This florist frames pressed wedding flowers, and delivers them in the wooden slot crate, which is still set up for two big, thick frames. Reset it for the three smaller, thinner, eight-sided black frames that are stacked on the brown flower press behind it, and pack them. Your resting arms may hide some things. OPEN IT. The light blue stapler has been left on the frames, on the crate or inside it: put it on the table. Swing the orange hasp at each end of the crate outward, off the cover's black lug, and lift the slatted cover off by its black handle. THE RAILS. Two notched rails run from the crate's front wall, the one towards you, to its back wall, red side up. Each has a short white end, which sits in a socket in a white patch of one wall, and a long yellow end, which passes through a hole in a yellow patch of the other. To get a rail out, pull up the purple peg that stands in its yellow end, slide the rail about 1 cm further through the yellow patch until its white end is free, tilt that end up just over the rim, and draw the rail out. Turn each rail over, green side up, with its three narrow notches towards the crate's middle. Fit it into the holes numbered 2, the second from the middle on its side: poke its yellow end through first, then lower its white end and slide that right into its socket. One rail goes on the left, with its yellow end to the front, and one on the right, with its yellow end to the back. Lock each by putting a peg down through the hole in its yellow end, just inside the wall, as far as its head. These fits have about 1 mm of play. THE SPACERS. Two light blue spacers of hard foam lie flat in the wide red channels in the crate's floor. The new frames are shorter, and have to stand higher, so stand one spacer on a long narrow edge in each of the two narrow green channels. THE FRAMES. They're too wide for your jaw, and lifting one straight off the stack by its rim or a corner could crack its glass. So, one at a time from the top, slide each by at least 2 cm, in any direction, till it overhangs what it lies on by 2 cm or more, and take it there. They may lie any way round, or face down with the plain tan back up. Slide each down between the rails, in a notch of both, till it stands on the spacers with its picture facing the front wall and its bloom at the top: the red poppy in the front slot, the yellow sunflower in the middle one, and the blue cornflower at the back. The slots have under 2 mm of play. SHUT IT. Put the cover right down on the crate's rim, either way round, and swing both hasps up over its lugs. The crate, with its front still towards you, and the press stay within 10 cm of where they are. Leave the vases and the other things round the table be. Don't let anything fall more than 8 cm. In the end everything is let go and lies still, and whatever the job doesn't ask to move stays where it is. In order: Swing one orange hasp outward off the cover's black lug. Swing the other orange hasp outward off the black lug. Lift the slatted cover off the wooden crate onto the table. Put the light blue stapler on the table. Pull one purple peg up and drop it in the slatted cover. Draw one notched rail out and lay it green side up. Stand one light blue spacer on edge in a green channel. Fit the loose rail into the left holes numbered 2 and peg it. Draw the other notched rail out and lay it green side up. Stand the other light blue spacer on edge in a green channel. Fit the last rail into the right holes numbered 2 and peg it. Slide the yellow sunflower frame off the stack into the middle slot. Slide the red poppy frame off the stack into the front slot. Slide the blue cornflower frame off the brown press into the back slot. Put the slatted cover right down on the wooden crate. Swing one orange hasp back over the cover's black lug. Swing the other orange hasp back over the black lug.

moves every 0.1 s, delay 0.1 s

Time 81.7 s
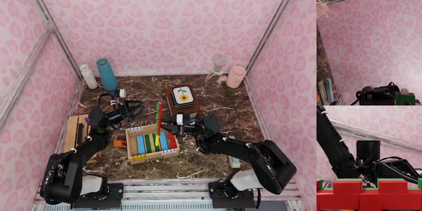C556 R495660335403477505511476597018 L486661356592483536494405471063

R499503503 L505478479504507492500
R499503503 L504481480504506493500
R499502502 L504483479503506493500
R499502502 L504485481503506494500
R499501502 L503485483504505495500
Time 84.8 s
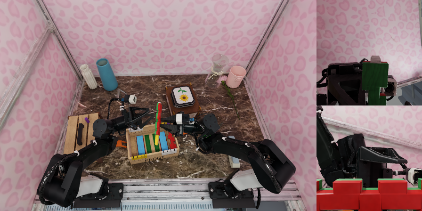C556 R495661336403477506512477597018 L494655343594472520477406477063

L513490509502498500500
L510493508
L508494508
L509495508
L510494507
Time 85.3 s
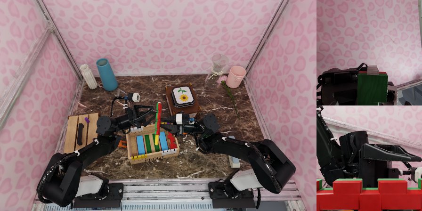C556 R495661336403477506512477597018 L498653344593472522477406476063

L510493507
L510494507
L507494506
L505496506
L503496505
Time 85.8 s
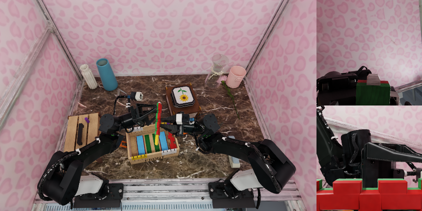C556 R495661336403477506512477597018 L501652345593472522477406476063

L502495504
L502495504
L502495503
L502496502
L501499501
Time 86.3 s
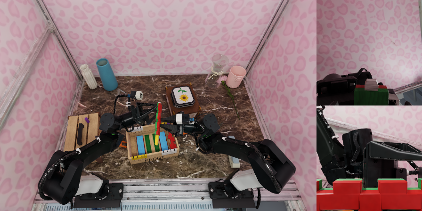C556 R495661336403477506512477597018 L501651346593471522477406475063

hold
L501500500500500500460
L500500500500500500460
L500499499500500500460
L500499499500500500470
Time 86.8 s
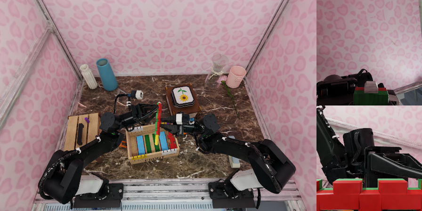C556 R495661336403477507512477597018 L501651346593472522477406475030

L500499499500500500471
L500499499500500500471
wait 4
R500500499500500500518
R500500500500500500518
R501500500500500500515
L499498500
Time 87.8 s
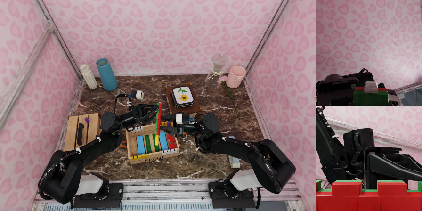C556 R495661336403477507512477597035 L502652346594473522478405476030

L498498500
L499498500
R514504499 L492500499
R528507499 L485502499
R526509504495500499517 L481504501501498500490
R515508505489499499517 L480508503500498501490
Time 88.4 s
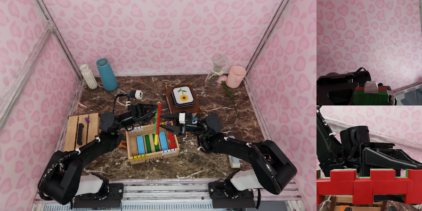C556 R501662338403478510515477596043 L499651347593472524478406474030

R496506508484498498509 L487511516499494504490
R486508512480498496500 L492513529498490506490
R482508515480499496500 L495513535497489507490
R478512519478501495500 L495514544497486509490
R476516520476503494500 L493519550496483510490
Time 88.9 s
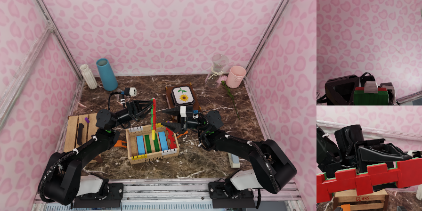C556 R499661342403480512514491599051 L496652353592475531484406471030

R478516519477503494500 L493521547495484510490
R477518520476504493500 L491525548495483512490
R474519517475503492500 L490528551495482514490
R474517510478501493500 L492528545495483513490
R469519503477499492500 L490533546494483516490
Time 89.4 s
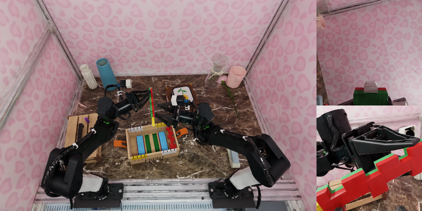C556 R493666355405492529527516595051 L492654370587487548501404471030

R464520498477497492500 L488537547494481518490
R467515492481495494500 L489534541494484516490
R464517487480494494500 L485538542494483518490
R460519483478494493500 L482542543493482520490
R466514483483493494500 L485535535494485517490
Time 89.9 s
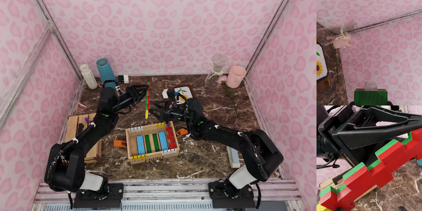C556 R485672360407508536536536586051 L488661383579503562523406476030

R469516488482497493500 L482537532493487519490
R468520487481497492500 L479539532493486521490
R463521485479499490500 L474540534493486524490
R460522480477498489500 L471542533492486526490
R461522473477498488500 L470540528491488528490
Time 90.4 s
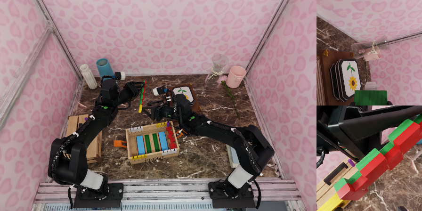C556 R480679365413526542550548572051 L482670392568522570544412485030

R461520469477498487500 L470538524491490528490
R470519475478503486500 L469540516489493528490
R484527488478510482500 L467541510487495528490
R494538492479513478500 L464539506486496528490
R498543490479514475500 L463538503485497528490
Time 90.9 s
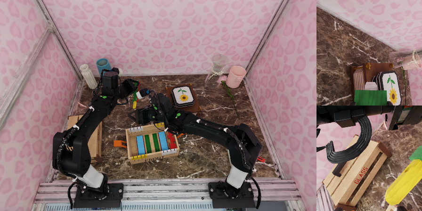C556 R466681356418546535557556560051 L472678400549546574571430497030

R501543484481514474500 L463538498484499528490
R504541481483515473500 L462539494483501527490
R509540480486515472500 L462539490482502527490
R513540479488515471500 L462539487481503526490
R518540478490515470500 L463537484481504526490
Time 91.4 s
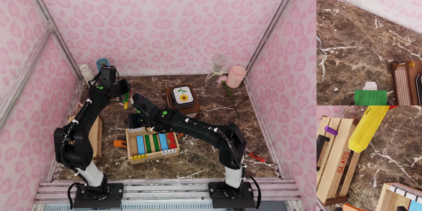C556 R463690350442574535580545539051 L458686400528571565591459505030

R523540478492515469500 L463536482480505525490
R527539477495515469500 L463536480480506524490
R530538477498515468500 L464537479479507522490
R533537476501514468500 L467543478480507520490
R535535477503513468500 L471547479481506517490
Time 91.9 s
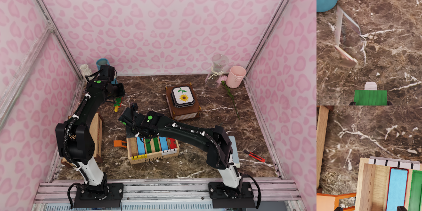C556 R467699342470588537594521525051 L447693395512585552599484503030

R530526485503510475500 L477553482484505513490
R524517494502507483500 L482560484486504510490
R518510500502505489500 L486556486488502507490
R513507501501504493500 L490555493492501504490
R510506501501503494500 L492553499496500502490
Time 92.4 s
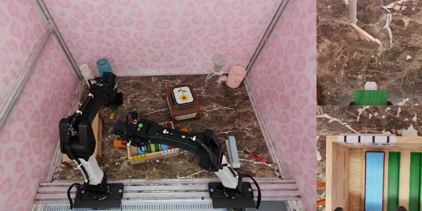C556 R473705337491591540598501518051 L440710389502593538600499498030

R508507501501502495500 L493554500
R506507500501501496500 L494544500497499501490
R504506500500501497500 L494538501
R503505499 L495533502
R502505499 L495535499
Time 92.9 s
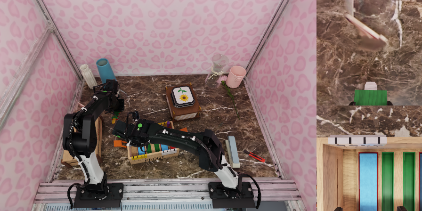C556 R475706337496591541599497516051 L440721390501592538600500496030

R501502499 L494536496497498500490
L495533495496498500490
L495529495497498500490
L495526496497498500490
L494527494496498500490
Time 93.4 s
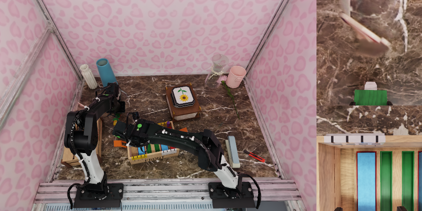C556 R475706337496591541599497516051 L440727391501592539600500497030

L494527493495498500490
L494528492495498500490
L494525491495498500490
L494522491495498500490
L494520492495498500490
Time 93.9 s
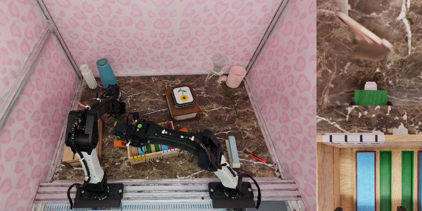C556 R476707337497591541599496516051 L440730391501592540600500497030

L494519491495498500490
L494519491494498500490
L494519490494498500490
L495517491494498500490
L498511493496499500490
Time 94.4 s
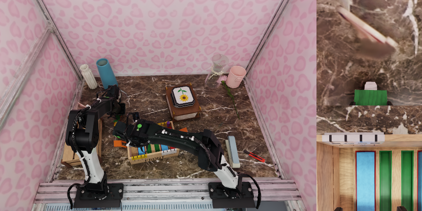C556 R476707337497591541599496516051 L439734390501593537600500498030

L500504497
L500503497
L500503497
L500503497499500500516
L500503497499500500516
L500503497499500500514
hold
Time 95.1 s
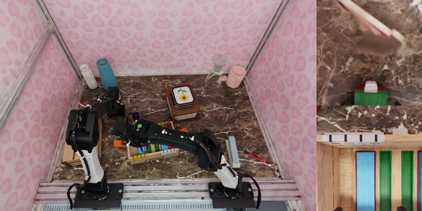C556 R476707337497591541599496516051 L438735389501593536600500498045

hold
hold
R498510505 L499485500
R497520510 L498470500
R496523512 L498463500
R493526513 L498449503
